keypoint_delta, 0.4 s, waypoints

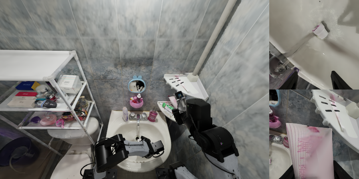R 250 452 321, 13 51 85, 90 -42 12, 60. L 62 842 282, -14 80 59, -41 49 -77, 59. Camera 867, 1 71 71, 100 -2 0

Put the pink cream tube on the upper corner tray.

R534446538529467514445486512 L512509522507515441485534470
